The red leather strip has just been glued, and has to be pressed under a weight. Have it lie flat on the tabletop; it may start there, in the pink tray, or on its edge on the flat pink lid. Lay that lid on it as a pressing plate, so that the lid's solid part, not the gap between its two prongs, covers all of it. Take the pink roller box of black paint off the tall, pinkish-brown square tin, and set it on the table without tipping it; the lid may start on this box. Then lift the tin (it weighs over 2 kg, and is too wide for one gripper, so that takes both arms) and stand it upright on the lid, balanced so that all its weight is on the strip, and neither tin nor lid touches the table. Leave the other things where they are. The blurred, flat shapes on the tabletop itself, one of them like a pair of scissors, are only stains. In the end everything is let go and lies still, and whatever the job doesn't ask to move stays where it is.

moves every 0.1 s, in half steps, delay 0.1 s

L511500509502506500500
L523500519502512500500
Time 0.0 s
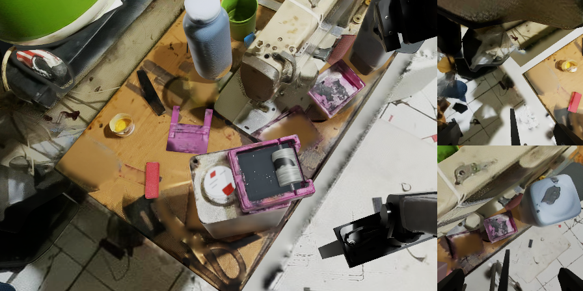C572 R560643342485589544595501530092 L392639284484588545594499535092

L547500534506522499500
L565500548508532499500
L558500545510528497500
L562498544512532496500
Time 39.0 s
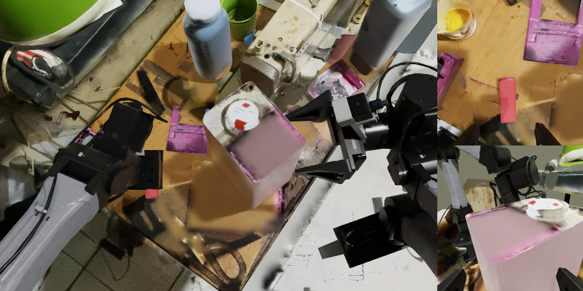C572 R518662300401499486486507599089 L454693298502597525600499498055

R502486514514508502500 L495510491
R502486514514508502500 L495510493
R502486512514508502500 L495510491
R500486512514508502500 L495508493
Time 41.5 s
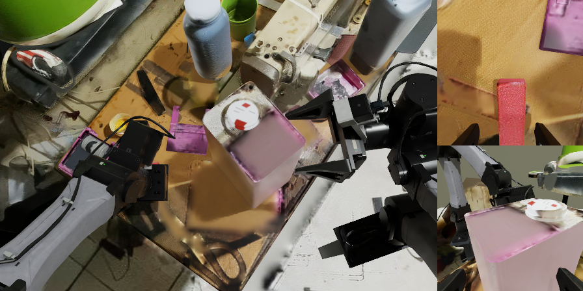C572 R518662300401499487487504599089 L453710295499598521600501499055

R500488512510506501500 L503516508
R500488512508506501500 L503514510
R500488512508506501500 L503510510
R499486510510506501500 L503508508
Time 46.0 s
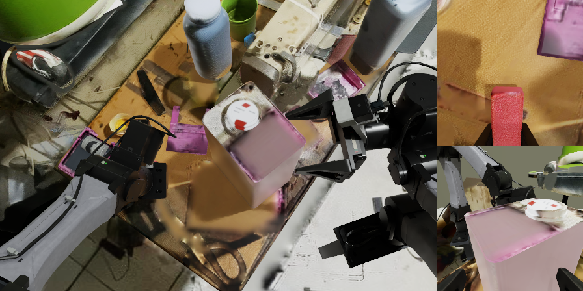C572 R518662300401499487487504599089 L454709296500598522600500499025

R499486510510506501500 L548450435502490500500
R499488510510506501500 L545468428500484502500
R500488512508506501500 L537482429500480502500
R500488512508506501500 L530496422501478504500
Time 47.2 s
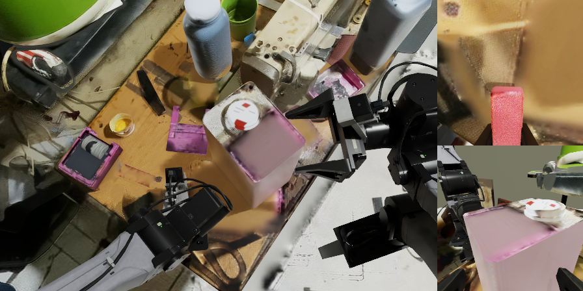C572 R518662301401499487487504599089 L472709272497598520600501509025

R499488508508504501500 L499506504506494499500
R499488508508504501500 L499504506506496501500
R499488508508504501500 L499506506506498501500
R499488508508504501500 L499510504
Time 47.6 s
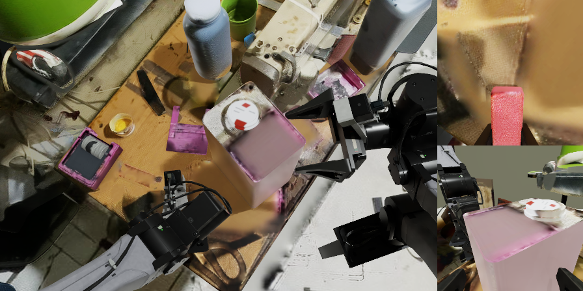C572 R518662301401499487487504599089 L472710272498598522599500511025

R499488508508504501500 L496514502
R501488508508504501500 L498510502
R501488506508504501500 L499506504
R501488506508504501500 L499504504
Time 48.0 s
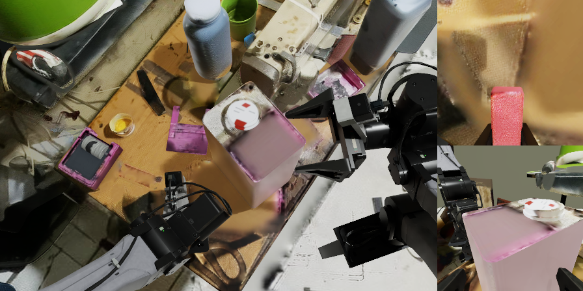C572 R518662301401499488488504599089 L472712272498598522599500511025

R501488506508502501500 L496502502
R501488506508502501500 L496502501
R499490506506502501500 L496502499
R501492506506504501500 L494502499
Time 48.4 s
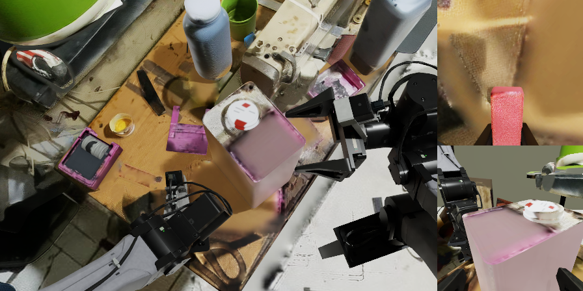C572 R518661301401499488488503599089 L472712272498597523599500511025

R501492506506504501500 L494502499
R501492504506502501500 L494502499
R501496506 L494502499
R501496506 L494502499
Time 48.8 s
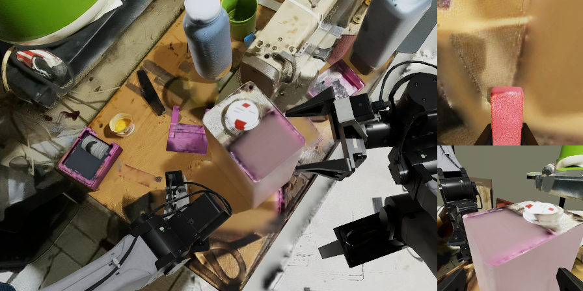C572 R518661301401499488488501599089 L472712272498597523599500511025

R501494504 L494502499
R501494504 L494502499
R501494504 L496502499
R501494504 L496502499
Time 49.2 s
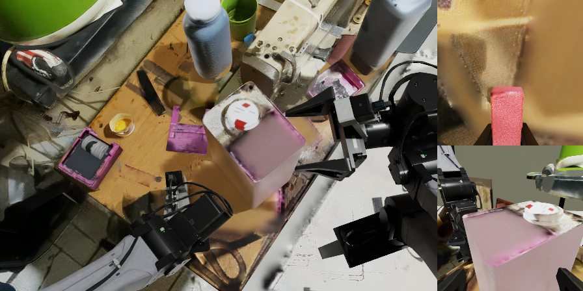C572 R518661301401499488488501599089 L472712272498597523599500511025

R501494504 L496502499
R501494504 L496502499
R501494504 L496502499
R501494504 L496502499
R501494504 L496502501
R501494504
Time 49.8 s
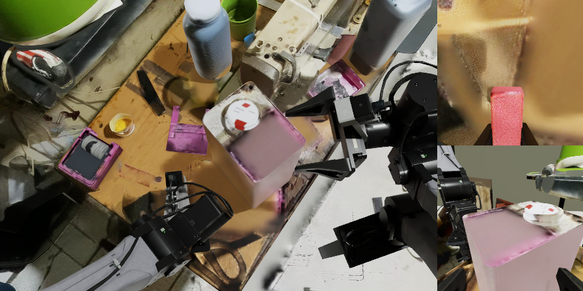C572 R518660301401499488488500599089 L472712272497597524599500511025

R501496504
hold
hold
hold
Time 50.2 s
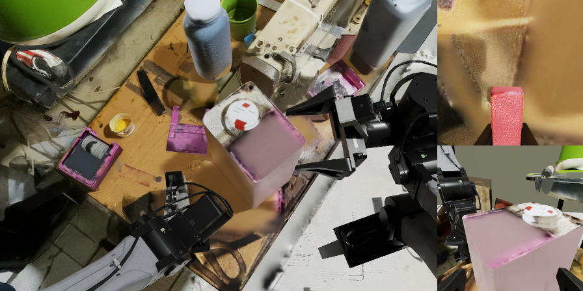C572 R518660301401499488488499599089 L472712272497597524599500511025

hold
L498502500498500500522
L498502500498500500522
L502502498498500500514
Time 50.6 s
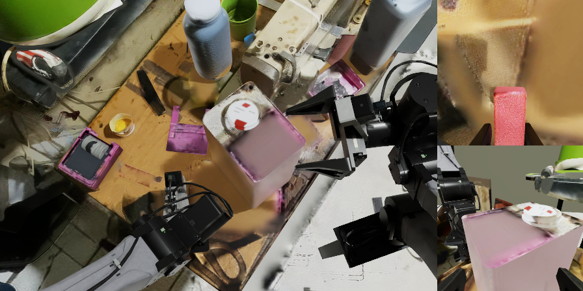C572 R518660301401499489489499599089 L471712273496597524599502511039

L507504495
L507504495
L506504497
L506500497
L506498497
L505490495
L506484497
L508472497
L508460497
L506440499497496494500
L507422507499492492500
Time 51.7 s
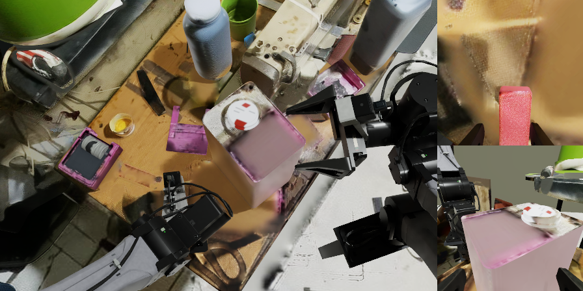C572 R518660302401499489489499599089 L470712272494597523599504512046

L503412522498478488507
L494408533496466484507
L483416542494456485510
L479424541490450483507
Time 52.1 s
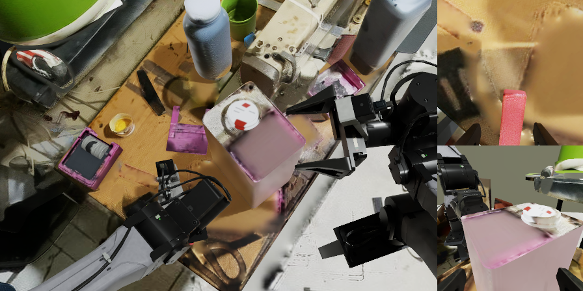C572 R518660302401499489489499599089 L470703277493597523597502523054

L482430537488450481510
L482438535486448482507
L484446530486448482510
L486448530486448482507
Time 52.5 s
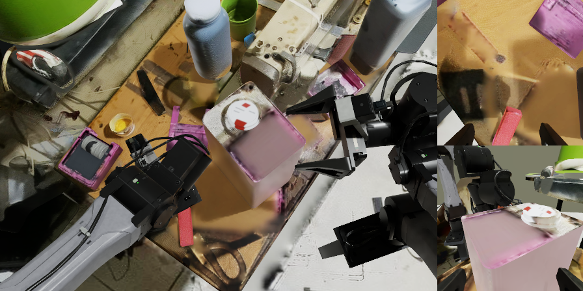C572 R518660302401499489489499599089 L465694288493598521588496548066

L490456532486448482509
L495460537486448482506
L503474540484446482509
L510482543484446482506
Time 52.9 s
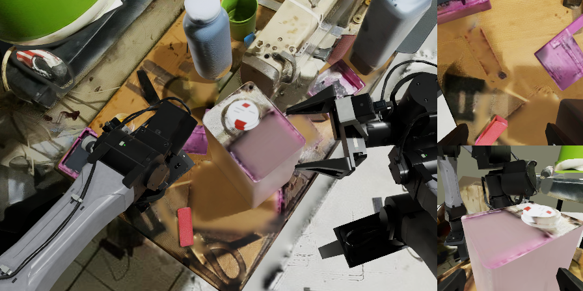C572 R518660302401499489489499599089 L462690298492599515569495572079

L520488548484446482500
L529492553484444482500
L538490558486444482500
L539490553486446482500
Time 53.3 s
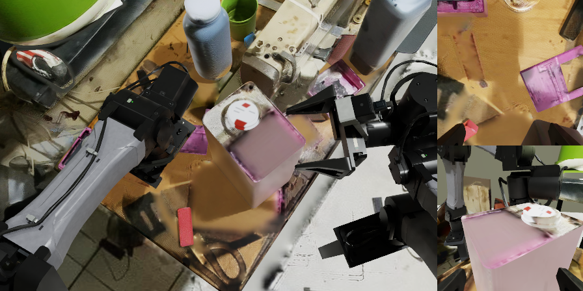C572 R518660302401499489489499599089 L463692309493599509550496586082

L530486532488458483500
L527486521488464483500
L524486513486468486500
L524486517488470485500
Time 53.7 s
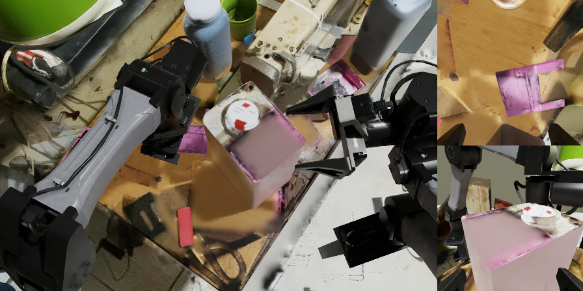C572 R518660302401499489489499599089 L467694318495600506532496595082

L522488511488474487500
L514486498489482489500
L511486495491486489500
L511488493491490489500
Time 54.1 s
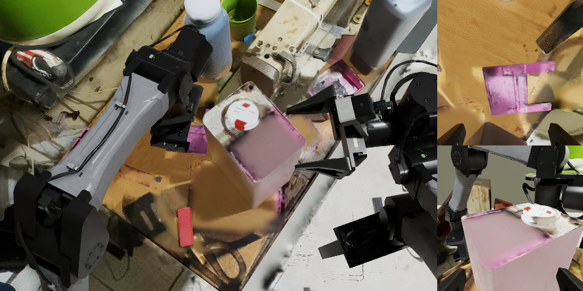C572 R518660302401499489489499599089 L469695322497600504521497598082

L512492496491490489500
L512496498491490489500
L512492496491492489500
L509490493493494489500
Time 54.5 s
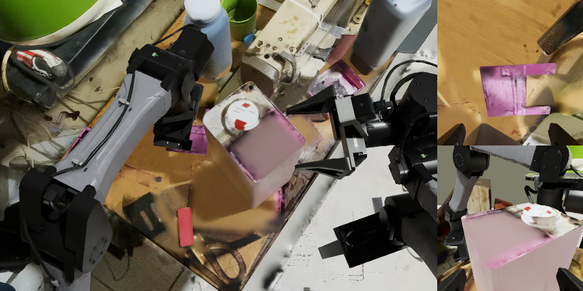C572 R518660302401499489489499599089 L470697323497600503518498598082

L509490493495496489500
L509488491495496489500
L509486491495498489500
L509488491495498489500
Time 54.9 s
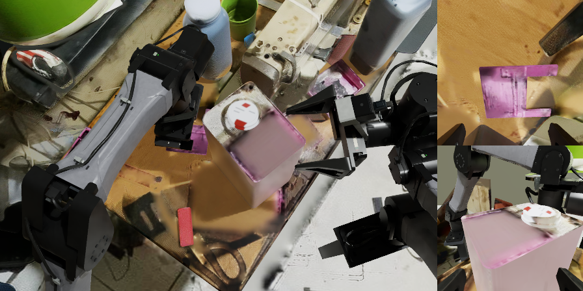C572 R518660302401499489489499599089 L470698323497600502516498599082

L509486491495498489500
L509488491495498489500
L509488491495498491500
L509488491495498491500
L507488491495498491500
L507486491495498491500
L509488491495498491500
L509486491495498491500
L507486491495498491500
L507486491495498491500
L509486491495498491500
L509486491495498491500
L507486491495498491500
L507486491495498491500
L509488491495498491500
L509486491495498491500
L509486491495498491500
L507488491495498491500
L507486491495498491500
L509486491495498491500
L509486491495498491500
L509488491495498491500
L509486491495498491500
L509486491495498491500
L507496491495498491500
L505504491495498491500
L505526493495498491500
L504540498496496488500
L506546501498496488500
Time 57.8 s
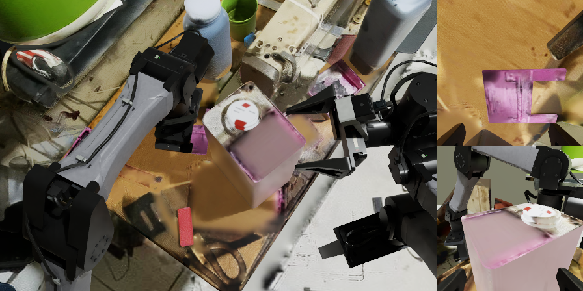C572 R518660302401499489489499599089 L469701322496600500516500599082

L511542505500498488500
L515530508500498488500
L515524506500498488500
L515520504498498488500
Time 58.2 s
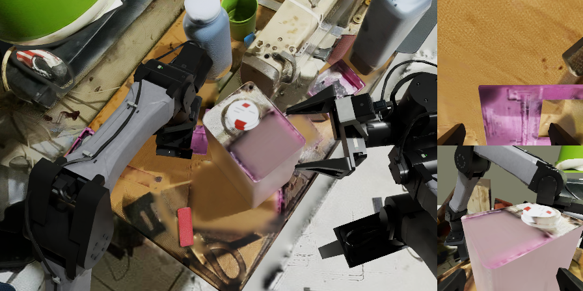C572 R518660302401499489489499599089 L468709321496600500515500599082

L512518500496498488500
L512514500496498488500
L512514496495498489500
L511514495495498491500
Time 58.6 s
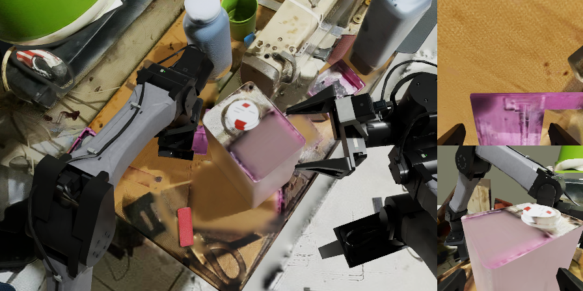C572 R518660302401499489489499599089 L468713322496600501515500599082

L511512495495498491500
L511516495495498491500
L511516495495498491500
L509514495495498491500
L509516495495498491500
L511516495495498491500
L511516495495498491500
L509516495493498491500
L509516493493498491500
L509516495495498491500
L511516495495498491500
L511516495495498491500
L509514495493498491473
L509516493493498491473
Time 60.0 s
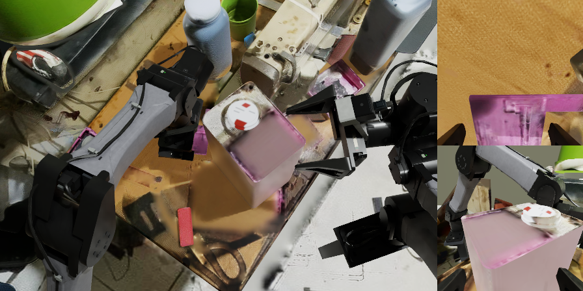C572 R518660302401499489489499599089 L469713322497600501515500599076

L509514493493500491485
L509514491493500491493
L509514491493500491493
L509514493493500491493
L509514491493500491490
L509514491493500491490
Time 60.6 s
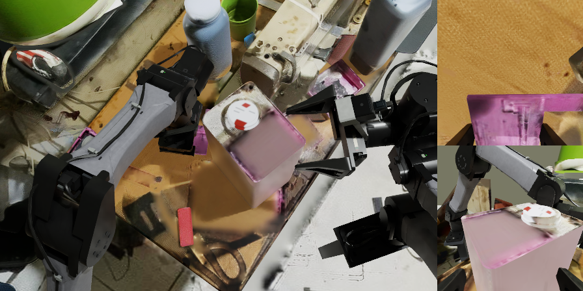C572 R518660302401499489489499599089 L469713322497600501515499599063

L509510493493500491490
L507506493495500491490
L507492493495500491490
L505478493497500490490
L505456495497500490490
L503434496496500488490
L503420494496502488490
L505408493498502488490
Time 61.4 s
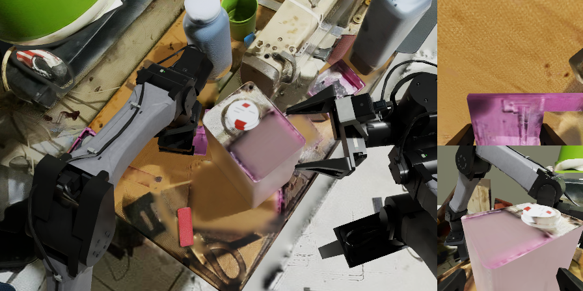C572 R518660302401499489489499599089 L468711322497600500514500599063

L504418483498514488490
L502426471498524488490
L492428455498538488490
L484432436498550488490
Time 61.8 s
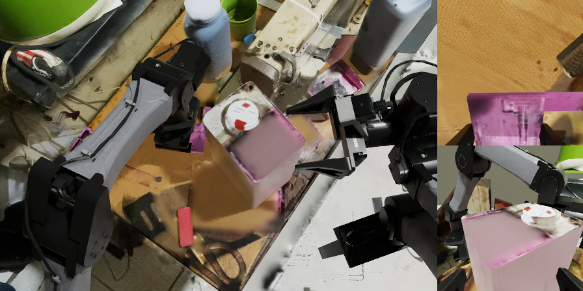C572 R518660302401499489489499599089 L467708321496600500519501598063

L474436423498556488490
L470438423500558486490
L484444454504546483490
L487446459506548483490
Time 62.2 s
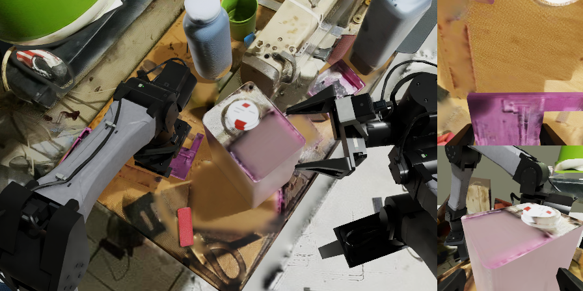C572 R518660302401499489489499599089 L461704308494600495541506591063

L488452457508552483490
L493454444506558483490
L504450451506562483490
L525454457508562481490
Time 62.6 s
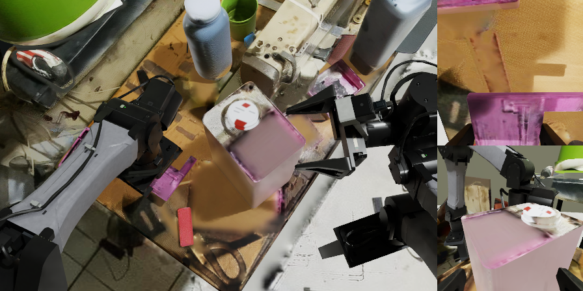C572 R518660302401499489489499599089 L456702299494600495560507580063

L538462453506564483490
L547470442504566483490
L555472439504566483490
L551478439504564481490
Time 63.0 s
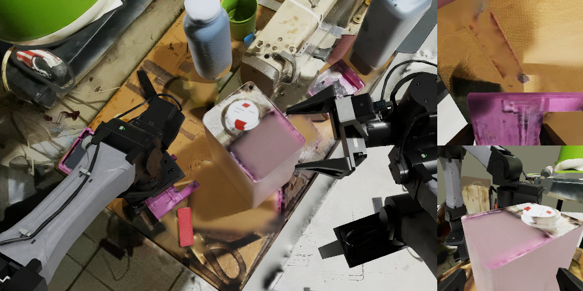C572 R518660302401499489489499599089 L459701290494600496580507559063

L551480443504562481490
L552482451504560481490
L555482461504556481490
L549480474504544481490
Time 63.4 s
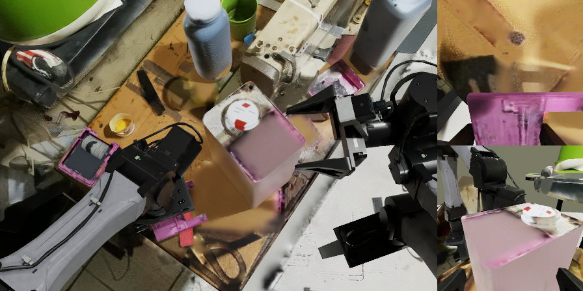C572 R518660302401499489489499599089 L463702280493600496594508534063

L544482480504536481490
L538484485504530481490
L538484485502526482490
L535484489502520482490
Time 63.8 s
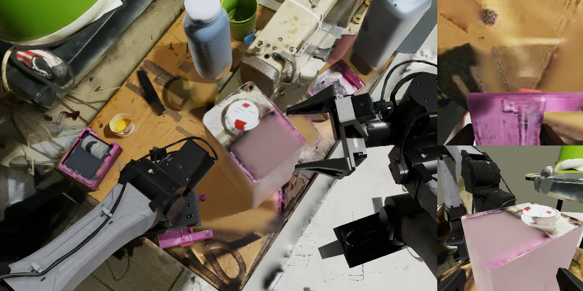C572 R518660302401499489489499599089 L467705276493600496598507517063

L531486494502514482490
L528492494502512482490
L526490495502510484490
L526490495502508484490
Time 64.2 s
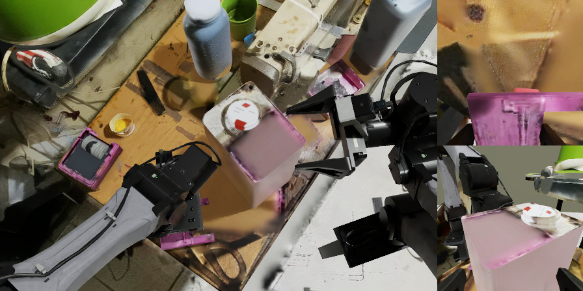C572 R518660302401499489489499599089 L467706275494600497599507514063

L528488496502508484490
L526486497500508484490
L526482497500508484490
L524482497500506484490
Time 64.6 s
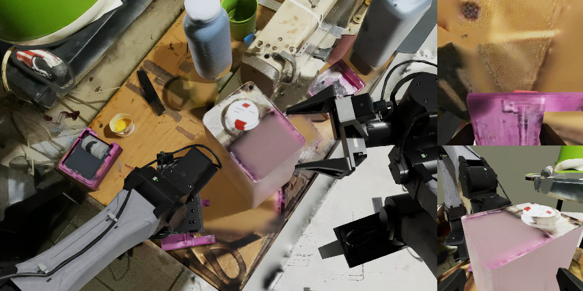C572 R518660302401499489489499599089 L468707275494600498599506513063

L524482497500506484490
L524482495498506484490
L524480495498506486490
L524480495498506486490
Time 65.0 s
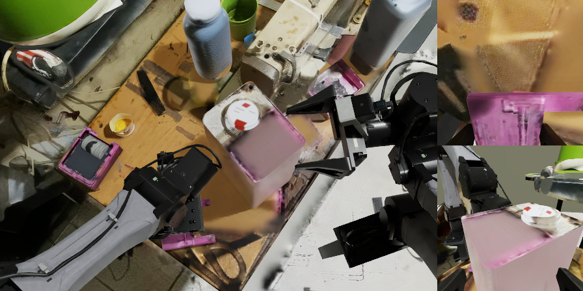C572 R518660302401499489489499599089 L468708275495600498599505513063

L524480495498506486490
L524480495498506486490
L524480495498506486490
L524480495498506486490
L522480497500506486490
L516480500500504488490
L512482502503502492490
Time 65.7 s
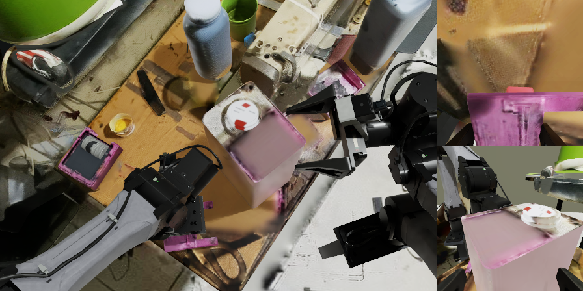C572 R518660302401499489489499599089 L469707274498600496599502511063

L509484505503502494490
L507486505503502496490
L507486505503502496490
L507486505503500496490
L507484505503500496490
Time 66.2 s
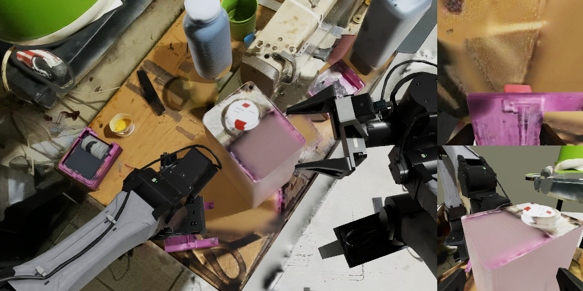C572 R518660302401499489489499599089 L469707274499600497599502511063

L507486505503500496490
L507486505503500496490
L507486505503500496490
L507486505503500496490
L507486505503500496490
L507486505
L507488505
L505492505
L504494503
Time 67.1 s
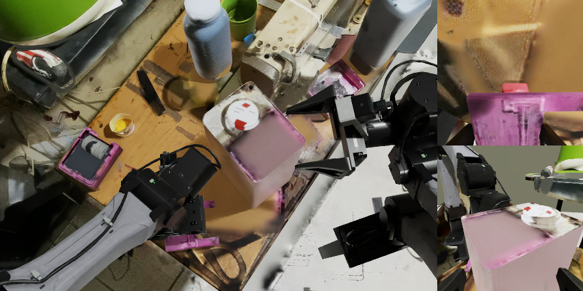C572 R518660302401499489489499599089 L470706275500600498599500511063

L502496502
L502496502
L502498504
L504502503
L504508503
L504514503
L506516503500502498490
L504520501
L502526500
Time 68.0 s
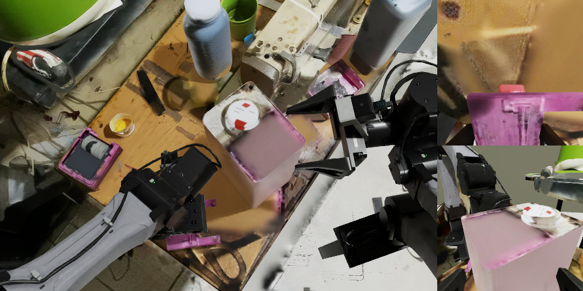C572 R518660302401499489489499599089 L471706275501600499599499511063

L500530498
L495532495
L495530493497500504490
L493528493495500505490
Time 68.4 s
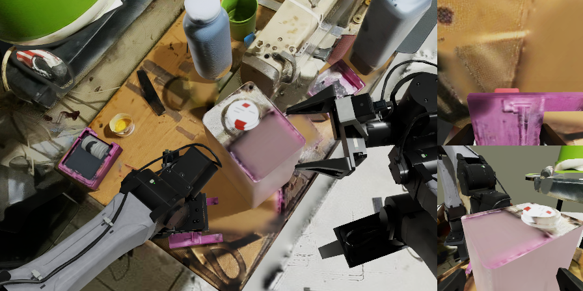C572 R518660302401499489489499599089 L472706276503600500599497510063

L493526493495500505490
L493526493495500505490
L493526493495500505490
L493526493495500505490
L491526491495500505490
L491526491495500505490
L493524493495500505490
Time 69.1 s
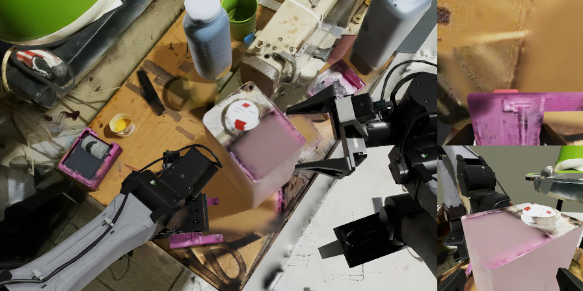C572 R518660302401499489489499599089 L471707276503600500599497510063

L495520495495500505490
L495520495497500504490
L495518495497500504490
L495518495
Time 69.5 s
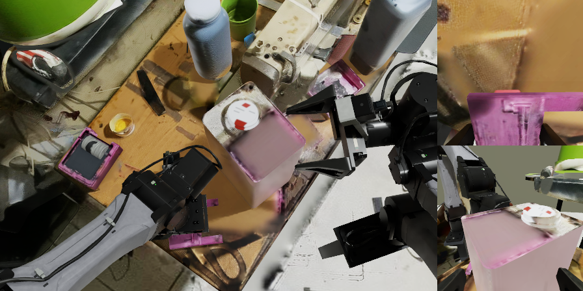C572 R518660302401499489489499599089 L472707276503600500599497510063

L493518495497500504490
L493516495497500504490
L493518495495500505490
L493518493495500505490
L495518493495500505490
L493516495495500505490
L493516493495500505490
L493516495495500505490
L493516495495500505490
L493516495495500505490
L493516495497500504490
L493516495
L495514495
L495512495
L495512495
L495512495
L495512495
L495512495
L495512495
